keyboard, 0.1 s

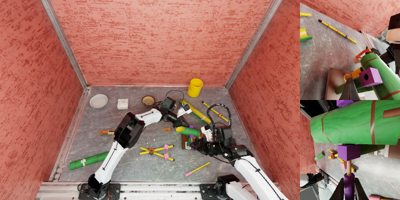R 233 762 309, -66 67 35, 69 72 -7, 14. L 237 788 439, 87 30 -39, -17 -55 -82, 0. Camera 883, 1 77 63, 100 -1 0

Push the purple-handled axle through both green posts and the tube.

R> w2 x14
